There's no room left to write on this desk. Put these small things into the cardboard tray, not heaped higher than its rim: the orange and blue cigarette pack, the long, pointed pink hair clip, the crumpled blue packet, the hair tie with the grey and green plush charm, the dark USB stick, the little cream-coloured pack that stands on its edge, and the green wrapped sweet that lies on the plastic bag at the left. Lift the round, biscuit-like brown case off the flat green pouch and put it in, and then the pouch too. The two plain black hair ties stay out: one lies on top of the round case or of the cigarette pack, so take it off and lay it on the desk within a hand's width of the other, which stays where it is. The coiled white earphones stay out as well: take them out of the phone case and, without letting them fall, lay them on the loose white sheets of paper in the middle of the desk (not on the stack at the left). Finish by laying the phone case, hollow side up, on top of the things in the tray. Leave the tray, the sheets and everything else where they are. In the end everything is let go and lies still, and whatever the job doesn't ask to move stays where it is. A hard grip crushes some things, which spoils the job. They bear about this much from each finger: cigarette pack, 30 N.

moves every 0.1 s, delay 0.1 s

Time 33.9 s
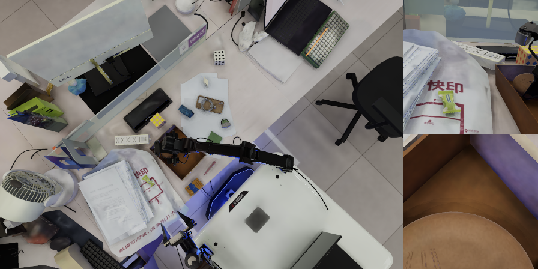C583 R453809271454589497494500600080 L461773194441505580580494559088

R496503500
R495503501
R495503500
R495503500
R496502500
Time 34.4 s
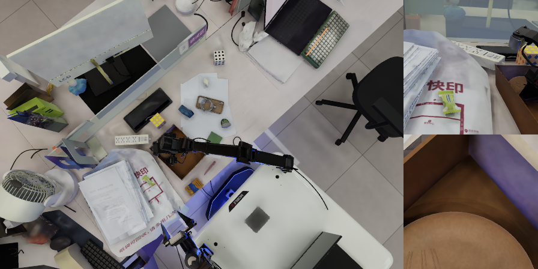C583 R451811271454589497494500600080 L461773194441505580580494559088

hold
R500497500
R500496500
R500496500
R500497500
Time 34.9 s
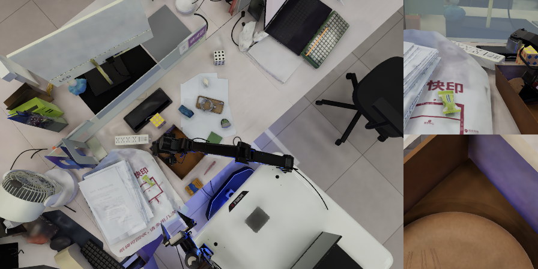C583 R450812271455589497494500600080 L461773194441505580580494559088

R500497500
R500497500
R500498500
R500498500
R500497500
R500498500
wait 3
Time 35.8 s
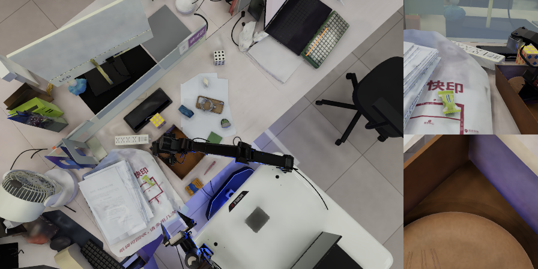C583 R450812271454589497494500600080 L461773194441505580580494559088

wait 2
R499500500500500500514
R499500501500500500509
R499500501500500500507
R501503500
R501503500
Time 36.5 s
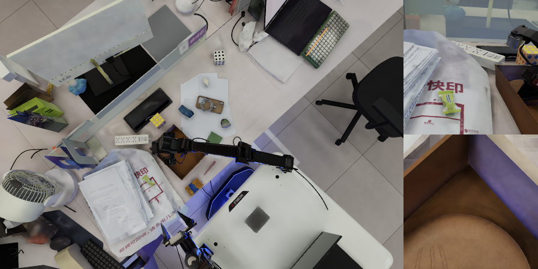C583 R450811271454589497494500600087 L461773194441505580580494559088

R501503500
R501503500
R501502500
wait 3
R504486500 L501501502498500500500
R507472499 L503503503495500501500
R507466499 L502502503495500501500
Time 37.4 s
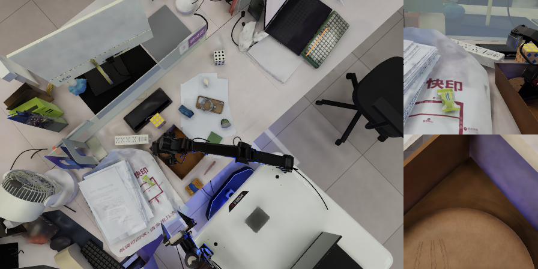C583 R451811271456590497494501600087 L462774195441506581581495559088

R512463505501499502500 L501502502492500502500
R522469509501498500500 L502503502488501502500
R527470512501497499500 L502503503486501503500
R516479509 L501503501491501502500
R519486510501496499500 L501504501491501502482
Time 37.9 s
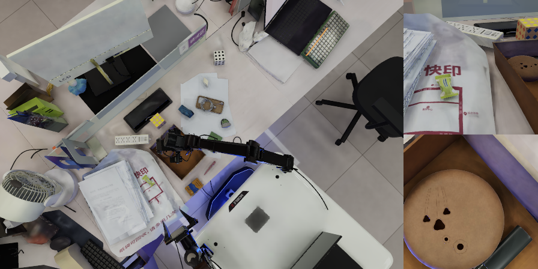C583 R459797274456590497493500600087 L463775196443517580582505557088

R527490511501494497500 L502504503489502502482
R532485515502493497500 L503504504486502503490
R521485513502495500500 L502503502490501502500
R522489512502495499500 L502504501490501502500
R527491512501493498500 L503505503489502502500
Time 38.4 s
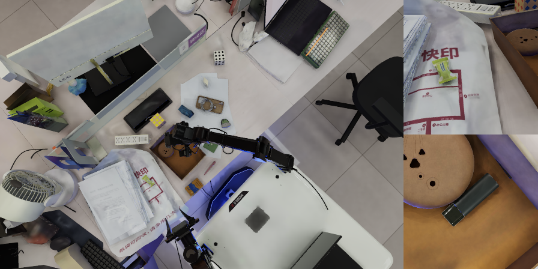C583 R471793280460592497487498599087 L465777198445528579583516553071

R533489516501493497500 L504505504487503502500
R523490513501495498500 L502504502491502502500
R523492511501494498500 L502504503490503502500
R528494511501493497500 L504505505488504502500
R534492516501493497500 L505506506487504502500
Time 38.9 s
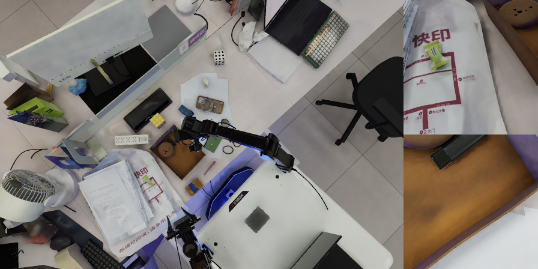C583 R483790287465594496479497598087 L466779200448540576586525545071

R523493513501495498500 L503504503491502502500
R523494510500494498500 L503505503491503502500
R528495511500493498500 L504505504490504501500
R535493516501493497500 L505506505488505501500
R524494512501495498500 L503504503491503501500
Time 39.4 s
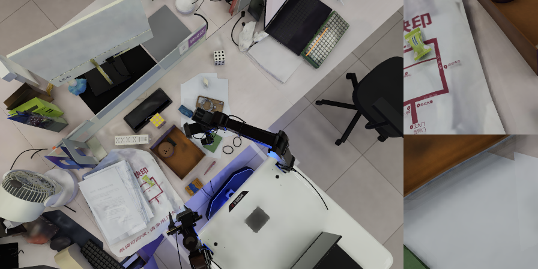C583 R496787295470595495472496596087 L469782202453551572588533534071

R523496510500494498500 L503504503491504502500
R528496512500493497500 L504505504489505502500
R535495517500493496500 L505506506488506501500
R525496511501494498500 L503505503491504501500
R524497509500493498500 L504504503491504501500
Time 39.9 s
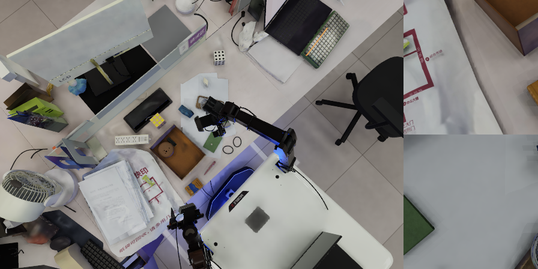C583 R509786303475597494465497594087 L471784205458562566590539521071

R528496512500493497500 L505505504490506501500
R535496518500493496500 L505506505489507501500
R525497510500494497500 L504505502491505501500
R525498509500494497500 L505504503492506500500
R529497512500493497500 L505505504490507500500
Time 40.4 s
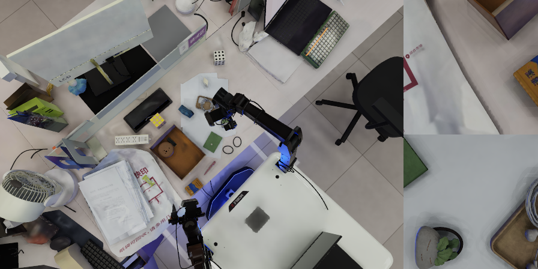C583 R521785309480598493457498590087 L473787207462571560591541508071

R536497518500493496500 L507507505488508500500
R525498511500494497500 L506505503492506500500
R524499509500494498500 L507506504490508499500
R528498511500494498500 L509508507486511499500
R522498509499496498500 L511510509484514498500
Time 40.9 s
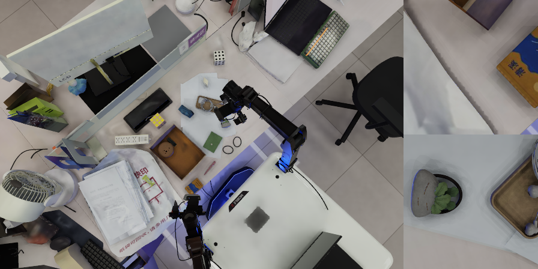C583 R533784317485599493450499587087 L475789210469580552591541492071

R510499501499497499500 L511511508483515497500
R501499496 L511510507484516497500
R500499497 L512510507484516496500
R500499497 L512511506484516496500
R500499497 L512510506485516495500
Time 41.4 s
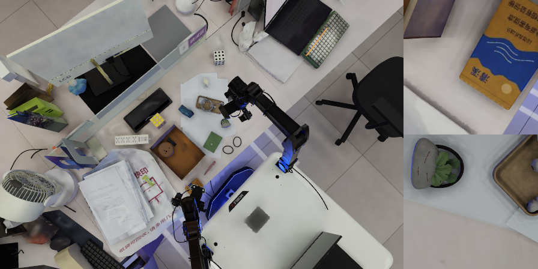C583 R537784319486599492448499586087 L479793215483592536587531462071

R500499497 L509507501490511497500
R500499498 L508505500490512496500
L508505501489513495500
L507505501491511495500
L507505498491511495500
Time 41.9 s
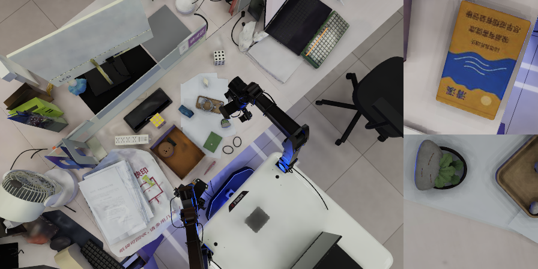C583 R537784318486599492448500585087 L483796219494597523579519442071

L506504499490512494500
L506504498491511495500
L506503497492510495500
L507503498493509495500
L505502498495506496500
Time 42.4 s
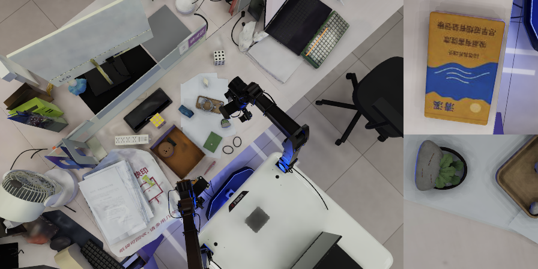C583 R537784318486599492448500585087 L484798220503599513570507429071

L504501496497503497500
L503500495498501498500
L503500496
L503500496
L503500496
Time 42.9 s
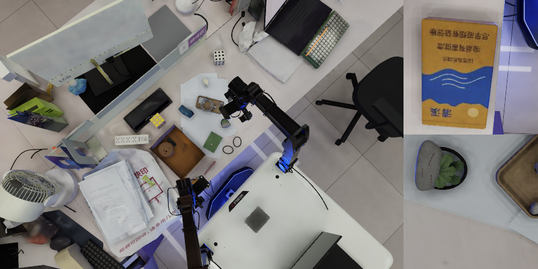C583 R537784318486599492448500585087 L485798220505599510568504427071

L502500497
L501500498
hold
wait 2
L502511504500502500500
L505521509500504500500
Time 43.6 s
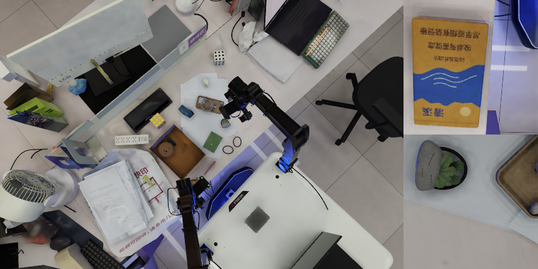C583 R537784318486599492448500585087 L485799220507599509567502426071

L504518508500503500500
L503516506
L502516505
L503519504500501501500
L502515504
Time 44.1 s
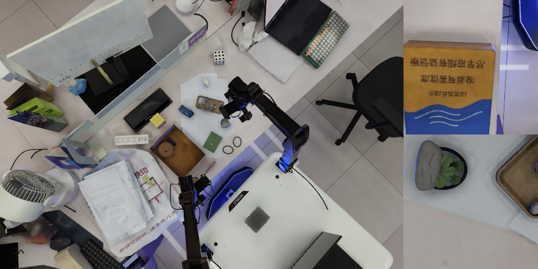C583 R537784318486599492448500585087 L487808222507599508565501424071

L501512504
L499508503
L499507502
L499508501
L499509500
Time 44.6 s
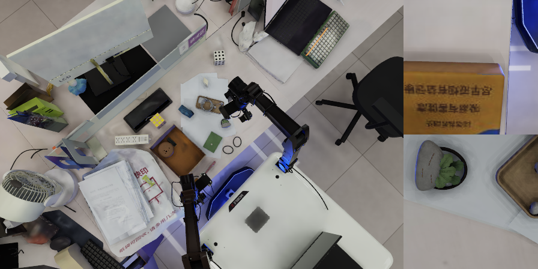C583 R537784318486599492448500585087 L488812223507599509564502423071

L499509500
L499508501
L499505501500500501494
L499502500500500501494
L499501500500500501488
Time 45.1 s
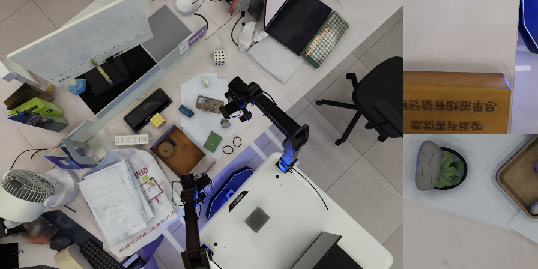C583 R537784318486599492448500585087 L488814223507599509564502423067

L499501500500500501488
L499501499500500501488
L500501499500500501488
L500501500500500500491
L499500501501500500494
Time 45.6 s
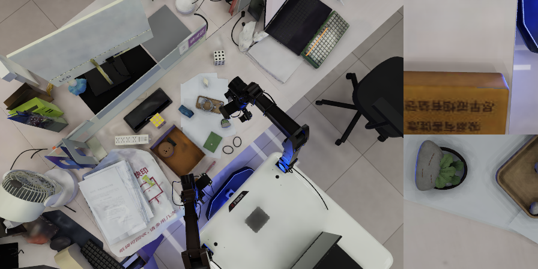C583 R537784318486599492448500585087 L488815223507599508564502423050

L499500501501500500495
L499500501501499500495
L499500501500499500505
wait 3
L499489500
L500477500
L501458502
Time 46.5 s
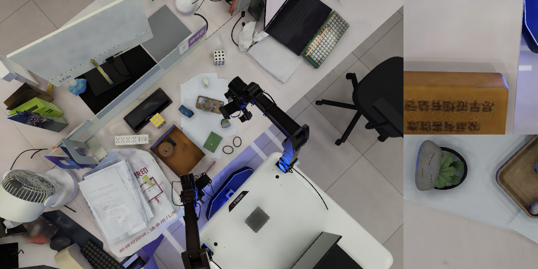C583 R537784318486599492448500585087 L487813224507599509565503424049

L502446505499499500500
L501445516499498499500
L500451524497497499500
L499468529496497498500
L500482527496497498500
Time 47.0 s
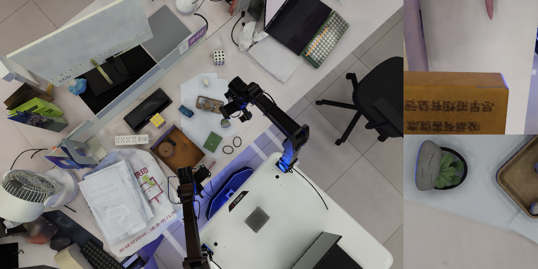C583 R537784318486599492448500585087 L485790235505599512567505426049

L501489527496498499500
L502492517497499499500
L501500518498499499500
L500505524498498499500
L499509532
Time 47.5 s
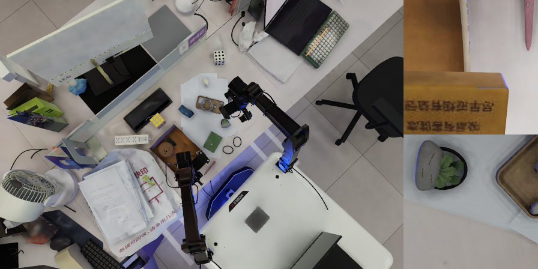C583 R537784318486599492448500585087 L484787249506599510569503428049

L501505519
L502513513498499499500
L502521515
L502528520498499499500
L502519514
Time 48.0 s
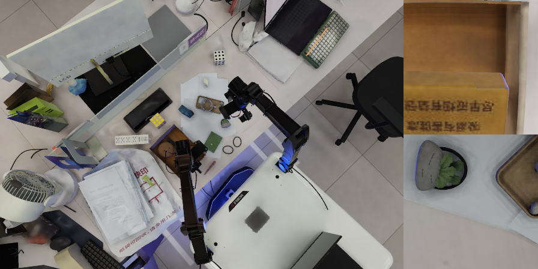C583 R537784318486599492448500585087 L482795260506599509571502429049

L503516506
L503516503
L503519503
L503516503
L503513502
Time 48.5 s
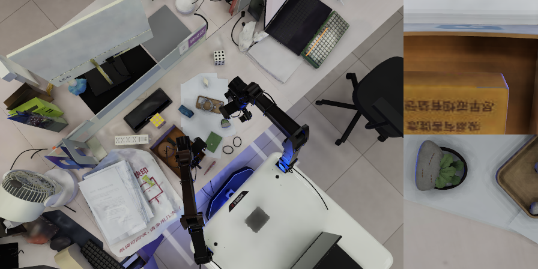C583 R537784318486599492448500585087 L482806264506599508571502430049

L503508501
L503506500
L503506499
L503507499
L503507499
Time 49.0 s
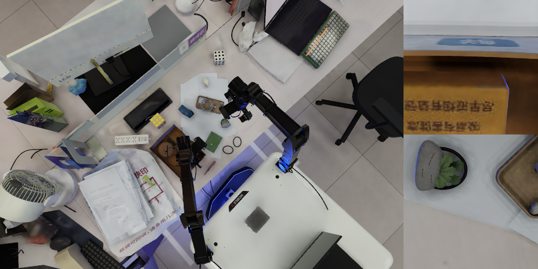C583 R537784318486599492448500585087 L482810265506599509571502430049

L503507499
L503505499
L503502498
L503500498
L503499498
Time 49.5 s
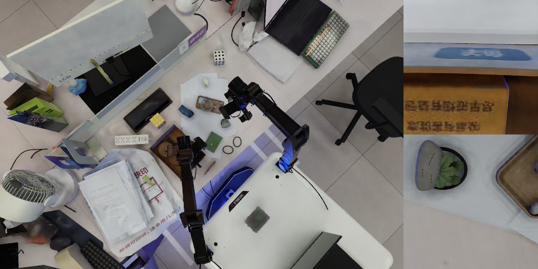C583 R537784318486599492448500585087 L482812265506599509571502430049

L503498498
L503498498
L503498498
L502498498
L501498499
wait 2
L501499500501500500514
